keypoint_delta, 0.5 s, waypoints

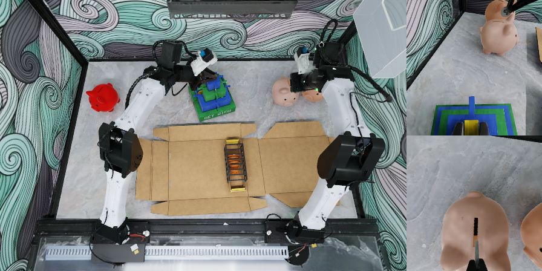R 346 746 493, -7 87 50, 99 0 14, 1. L 31 710 496, 84 47 27, 32 -2 -95, 12. Camera 893, 0 94 35, 100 0 0

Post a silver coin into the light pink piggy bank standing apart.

R494506509510499504501499501 L499500501497501509505501486
